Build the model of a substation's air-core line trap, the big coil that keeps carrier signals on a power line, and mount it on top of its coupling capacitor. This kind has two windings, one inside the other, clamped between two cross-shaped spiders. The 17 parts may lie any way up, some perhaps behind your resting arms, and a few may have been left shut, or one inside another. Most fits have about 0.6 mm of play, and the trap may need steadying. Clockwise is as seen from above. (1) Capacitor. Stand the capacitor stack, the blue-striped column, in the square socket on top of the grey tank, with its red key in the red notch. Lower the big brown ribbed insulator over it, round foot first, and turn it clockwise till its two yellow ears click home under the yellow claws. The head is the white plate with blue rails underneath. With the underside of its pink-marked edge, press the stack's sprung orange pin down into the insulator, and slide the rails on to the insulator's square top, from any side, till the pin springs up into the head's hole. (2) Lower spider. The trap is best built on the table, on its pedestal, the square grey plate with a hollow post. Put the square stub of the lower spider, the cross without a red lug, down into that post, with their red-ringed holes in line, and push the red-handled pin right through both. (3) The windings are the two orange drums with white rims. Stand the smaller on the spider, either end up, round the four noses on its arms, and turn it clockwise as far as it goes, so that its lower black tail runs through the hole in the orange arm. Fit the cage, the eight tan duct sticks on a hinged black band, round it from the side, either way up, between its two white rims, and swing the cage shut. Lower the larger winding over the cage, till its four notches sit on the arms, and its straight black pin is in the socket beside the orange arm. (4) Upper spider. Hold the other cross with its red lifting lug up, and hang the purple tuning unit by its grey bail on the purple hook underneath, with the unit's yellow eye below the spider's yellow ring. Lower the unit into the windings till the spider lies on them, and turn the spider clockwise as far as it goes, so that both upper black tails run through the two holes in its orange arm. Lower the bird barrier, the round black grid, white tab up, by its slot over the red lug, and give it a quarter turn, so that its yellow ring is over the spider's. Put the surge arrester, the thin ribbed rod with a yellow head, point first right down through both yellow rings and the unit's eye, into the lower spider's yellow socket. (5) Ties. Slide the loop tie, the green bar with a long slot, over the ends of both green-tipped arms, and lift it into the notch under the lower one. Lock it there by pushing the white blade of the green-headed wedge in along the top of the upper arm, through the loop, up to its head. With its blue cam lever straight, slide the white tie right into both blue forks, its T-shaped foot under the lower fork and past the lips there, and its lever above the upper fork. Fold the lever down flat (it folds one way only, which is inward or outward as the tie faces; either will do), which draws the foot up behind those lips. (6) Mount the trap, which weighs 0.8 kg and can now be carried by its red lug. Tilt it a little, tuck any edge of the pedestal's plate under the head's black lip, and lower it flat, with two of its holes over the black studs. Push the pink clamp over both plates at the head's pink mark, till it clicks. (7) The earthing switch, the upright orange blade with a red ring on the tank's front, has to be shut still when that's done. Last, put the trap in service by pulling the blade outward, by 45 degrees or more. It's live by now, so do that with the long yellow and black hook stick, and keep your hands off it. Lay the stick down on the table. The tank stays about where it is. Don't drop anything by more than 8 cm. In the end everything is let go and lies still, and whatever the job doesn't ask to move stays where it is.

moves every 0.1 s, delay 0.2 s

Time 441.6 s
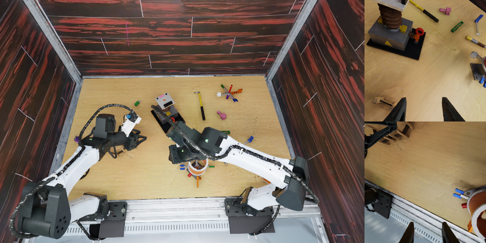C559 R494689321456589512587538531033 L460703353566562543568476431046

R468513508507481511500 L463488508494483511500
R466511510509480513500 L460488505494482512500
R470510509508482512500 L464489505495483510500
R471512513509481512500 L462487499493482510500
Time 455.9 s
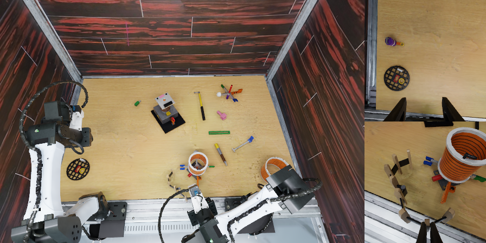C559 R517710290473564572592496539005 L410681336496593537599501511046

R512489526513499506496
R511490524513499504496
R511490523512499501496
R509490522513498499496
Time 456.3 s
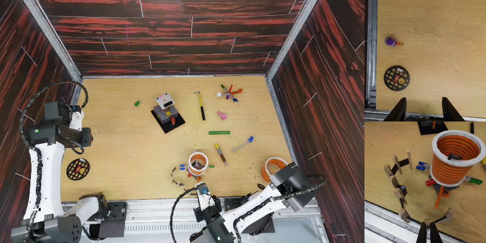C559 R520712293468558575593503538005 L410681336496593537599501511046

R509490522512498498496
R509489522512497497496
R509489521512497496496
R509490518512497496496
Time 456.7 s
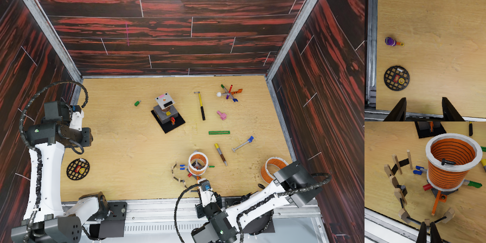C559 R521712296467557575593506537005 L410681336496593537599501511046

R509491515512498495496
R509491513512498495496
R509491513511499496496
R509491513511499496496
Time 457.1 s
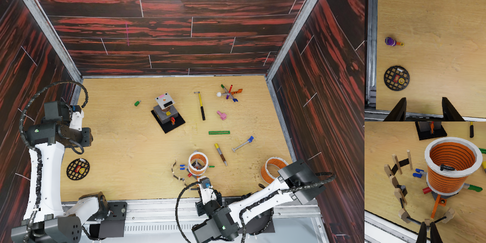C559 R520711298465556575592506538005 L410681336496593537599501511046

R509491513511499496496
R510491513511499496496
R510491513512499495496
R509492512511499496496
R509492512510499496496
R509493511509499496496
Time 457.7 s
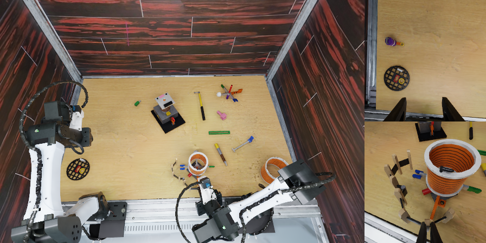C559 R521711298465555576592505538005 L410681336496593537599501511046

R508493511509499496496
R508493510509499496496
R508493510509499497496
R508493510508499497496
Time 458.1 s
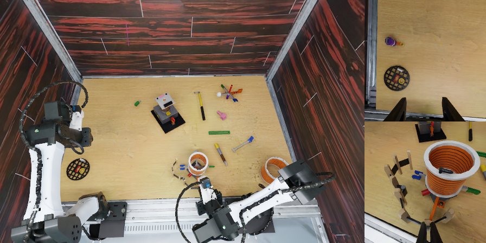C559 R521711299465555576592504539005 L410681336496593537599501511046

R508493510508499497496
R507493510508499497496
R507493510508500497496
R507494509508500497496
R507494509508500497496
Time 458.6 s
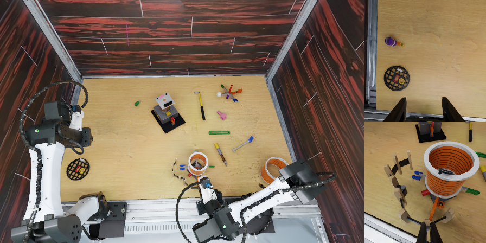C559 R521711299465555576592504539005 L410681336496593537599501511046

R507494509508500497496
R507494509508500497496
R507494509508500497496
R507494509508500497496
R507494509508500497496
R507494509508500497496
R507495508508500497496
R506496506506500497496
R504498504504500498496
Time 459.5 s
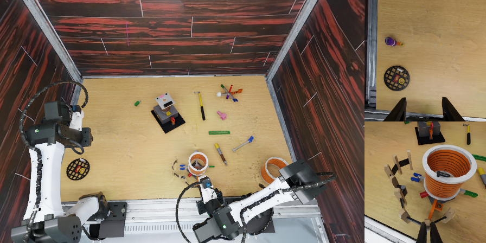C559 R522710300466552578592502539005 L410681336496593537599501511046

R502498503
R502499502
R502499502
R502500502
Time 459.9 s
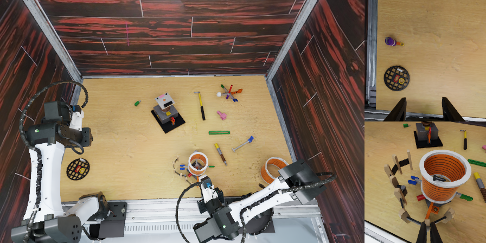C559 R522709301466550580592499539005 L410681336496593537599501511046

R502500501
R502500501
hold
hold
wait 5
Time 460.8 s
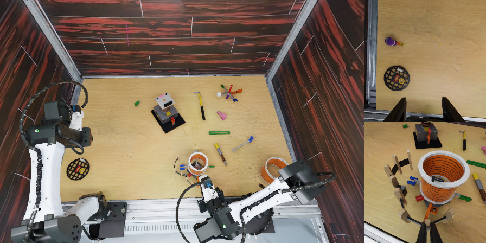C559 R523709301467550580592499539005 L410681336496593537599501511046

hold
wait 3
L505499502500504499460
L510497504499509499460
L518498508498516498473
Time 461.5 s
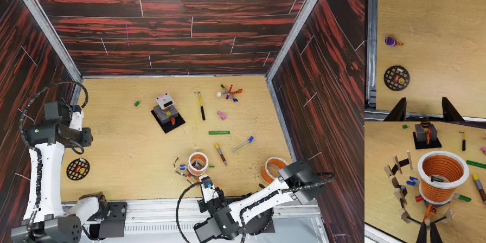C559 R523709301467549580592499539005 L410681336496593537599501511037

L523500510498521497495
L527504509497525496500
L529506509497527496500
L531506509498528495500
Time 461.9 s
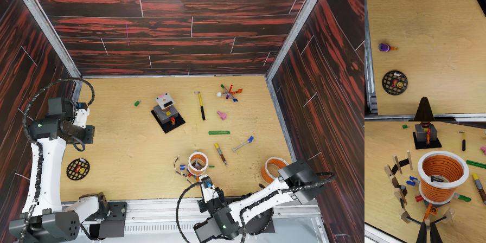C559 R523709301467549580592499539005 L414681340501594535600500497000

L532506508499529495500
L533507507500529494500
L533506508501529494500
L534506509502529494500
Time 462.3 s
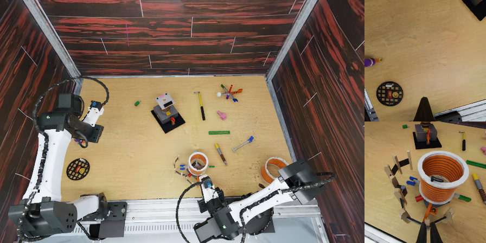C559 R523709301467549580592499539005 L422684342513595530596496472000

L534506509502528493500
L535506508503528493500
L535506507503528492500
L536506505503529491500
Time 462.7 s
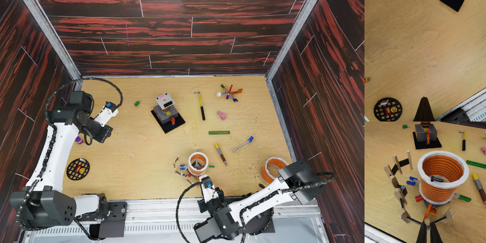C559 R523709301467549580592499539005 L431688345524594523585491448000

L536507503503529491500
L537507502504529490500
L538506500504528490500
L538507498504528489500
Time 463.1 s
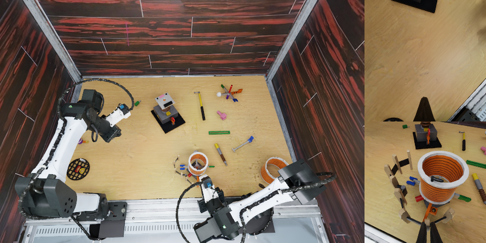C559 R523709301467549580592499539005 L441691346534593516567488427000

L538509496503528489500
L537510494502528488500
L538511492502528487500
L538511490502527487500
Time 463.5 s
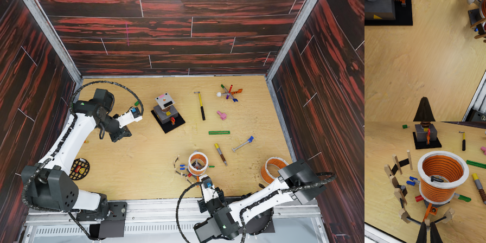C559 R523709301467549580592499539005 L451694347544590508545487412000

L538511488502527486500
L537512485502527486500
L536513483501527486500
L536514480501527485500
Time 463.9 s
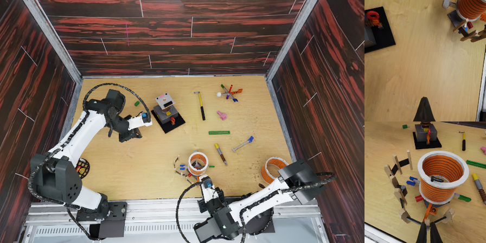C559 R523709301467549580592499539005 L461697346552586499519487403000

L537513479501526484500
L536514477500526484500
L536513476500525483500
L533513475500524483500
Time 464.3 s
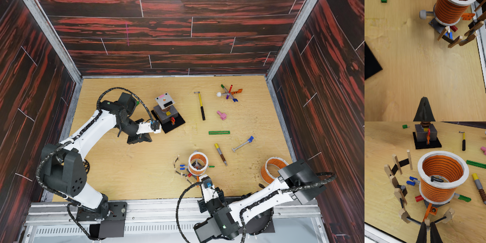C559 R523709301467549580592499539005 L471701343558580488492490401000

L529511475499521484500
L524508478499517486500
L520506480498514488500
L516505481497511489500
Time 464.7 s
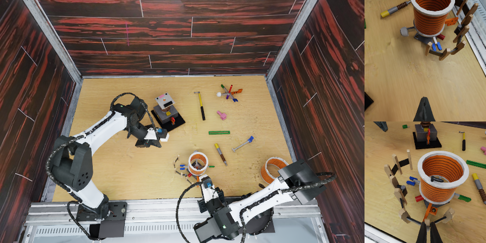C559 R523709301467549580592499539005 L481706339562574476469496405000

L513505481496509491500
L510505482495508492500
L508504484495506493500
L507504484495505494500
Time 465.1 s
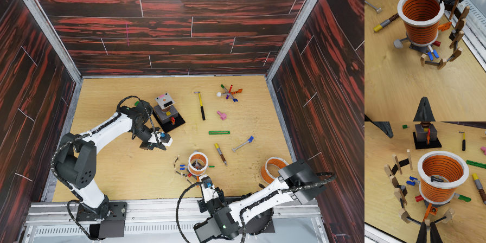C559 R523709301467549580592499539005 L486707336564571472459501409000

L507504484494504494500
L508505483494504494500
L507504484494504495500
L505504486494503495500
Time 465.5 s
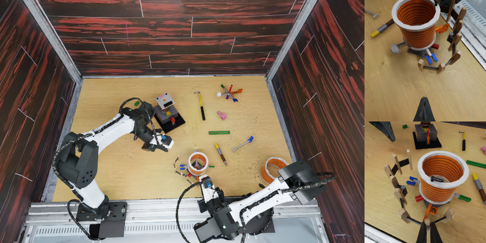C559 R523709301467549580592499539005 L488708335565570470456503410000

L503502487493502496500
L501502488493502496500
L501502487493502497500
L500502488493502497500
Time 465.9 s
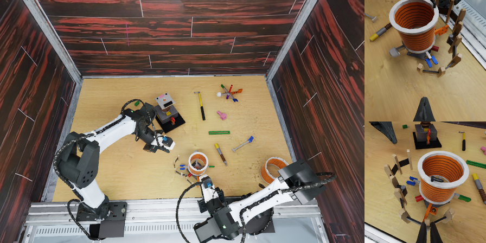C559 R523709301467549580592499539005 L489709334566569470454504411000

L500501488493501497500
L500501488493501497500
L500501488493501497500
L500501488493501497500
L500501488493501497500
L500500489494501497500
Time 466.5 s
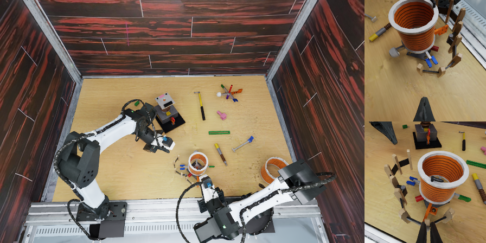C559 R523709301467549580592499539005 L489709334566569469454504411000

L500500492495501498500
L500499495497501499500
L500500496
L499500497
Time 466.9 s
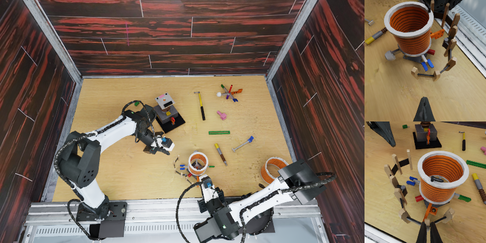C559 R523709301467549580592499539005 L489709332567566466453502412000

L499499497
L499500497
L499500497
L499500498
L499500498
L499500497
L499499498
L499499498
L499499498
L499499498
R500499505 L499499498
R501498509
R502498513
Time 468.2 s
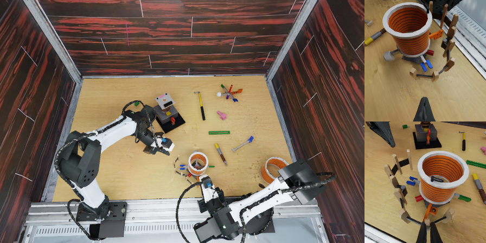C559 R523709301467549580592498539005 L489709332567565465453501412000

R500498513499499502496
R498499508
R496499506500497502496
R496499505500497501496
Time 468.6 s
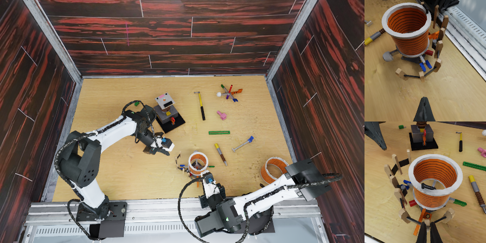C559 R525709306468550581593498537005 L489709331567565465453501412000

R497498507
R496497506
R495498506499499503496
R495499506499499503496
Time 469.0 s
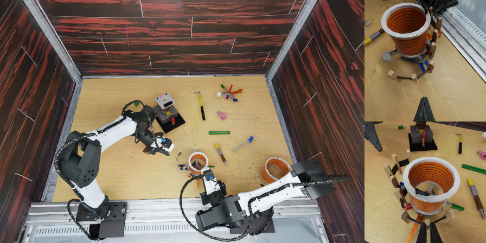C559 R526710308468549581592497539005 L489709331567565464453500412000

R495499503498499503496
R495499500498498502496
R495499499498498502496
R496500499498499502496
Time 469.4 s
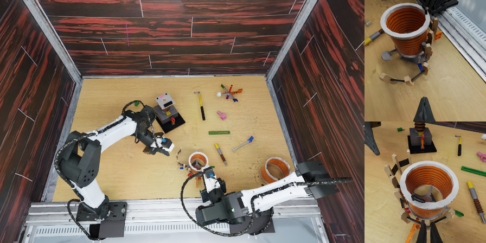C559 R526709310467548581592497539005 L489709331567565464453500412000

R496500499497499503496
R496500498497499503496
R496500498497499503496
R496501498497500502496
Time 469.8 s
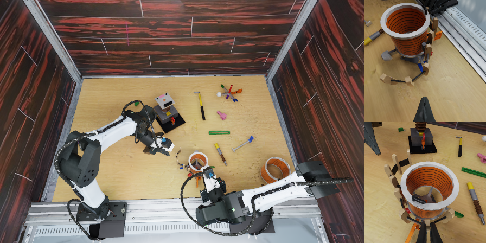C559 R525709310467548581592496540005 L489709331567565464453500412000

R496501498497500502496
R496501498497500502496
R496500498497500503496
R496500498497500503496
R496500498497500503496
R496500498497500503496
R495500498497500503496
R496500498497500502496
R496500498497500502496
R496500498497500503496
R496500498497500503496
R496500498497500503496
R496500498497500502496
R496501498497500502496
R496500498497500502496
R496500498497499502496
R496500498497499502496
R496500498498500502496
R496500498498499502496
R496500498498499502496
R495499497498499503496
R495498497499499503496
R496498498
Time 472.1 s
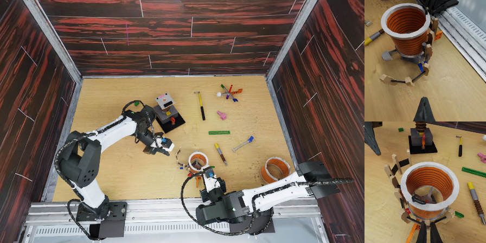C559 R525709310467548581592497540005 L489709331567565464453501412000

R496498498
R496498499
R496498498500500503496
R496498498500500503496
R497498498
R497497499500500503496
R497497499500500503496
R497497499
R497497499
R497497499
R497497499
R497497499
R497497499
R497498499
R497497500
R498498500
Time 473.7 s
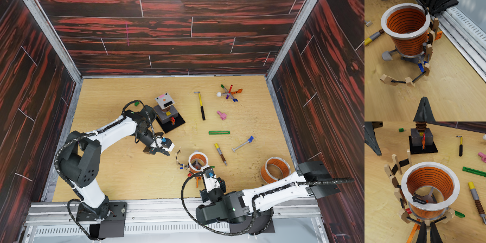C559 R525709310466548581592498539005 L489709331567565464453501412000

R498498500
R499498500
R499498500
R499498500
R499498500
R499498500
R499498501
R499498501
R499498501
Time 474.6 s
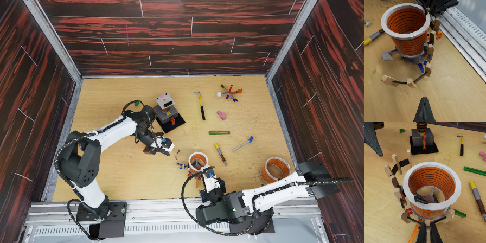C559 R525709310466548581592499539005 L489709331567565464453501412000

R499498501
R500498501
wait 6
R499498500
R499498500501500501496
hold
hold
R500500500501499501496
hold
hold
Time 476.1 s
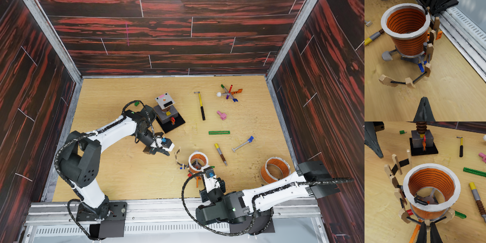C559 R525708310466547581592500539005 L489709331567565464453501412000

hold
R501502500
hold
hold
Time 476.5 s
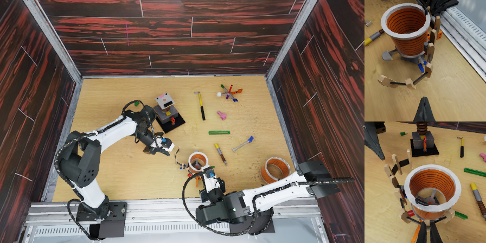C559 R524708310465546581592501539005 L489709331567565464453501412000

hold
hold
hold
hold
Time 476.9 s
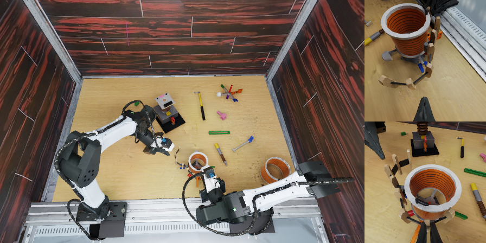C559 R524708310464546581592501540005 L489709331567565464453501412000

hold
R501501502
R502501505
R503501506
R502500507499500499496
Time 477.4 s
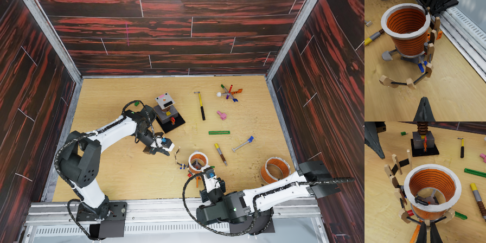C559 R524709310464546581591500540005 L489709331567565464453501412000

R500501505
R499502503
R499504502
R499504502497500500496
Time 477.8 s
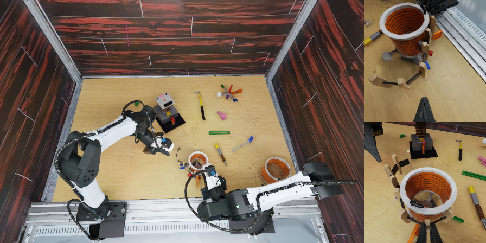C559 R525708312464545582592500540005 L489709331567565464453501412000

R499503502497500500496
R498503501496500500496
R498503500496500500496
R498503500497500501496
